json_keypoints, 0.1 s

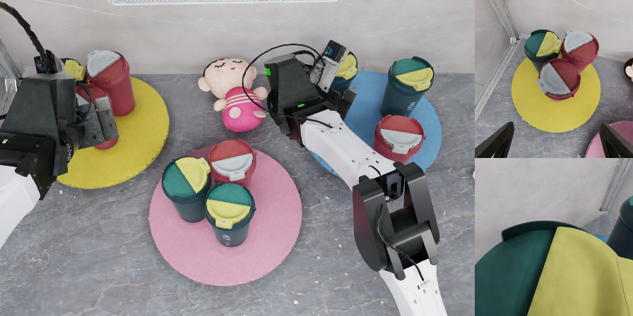R 623 -180 119, 72 -59 -37, -63 -78 0, 93. L 445 289 236, 72 19 -67, 27 -96 1, 93. Camera -4 -6 866, 51 3 -86, 1 -100 -2
{"right": {"points": [536.8, -109.8, 163.4, 658.9, -136.6, 119.3, 587.8, -223.9, 119.1]}, "left": {"points": [358.5, 266.3, 315.9, 459.9, 234.9, 236.3, 429.6, 344.1, 235.2]}}

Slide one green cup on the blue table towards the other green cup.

{"right": {"points": [540.1, -109.7, 153.8, 662.5, -133.4, 108.5, 593.1, -222.6, 108.5]}, "left": {"points": [358.6, 266.3, 316.1, 459.9, 234.8, 236.3, 429.6, 344.1, 235.3]}}
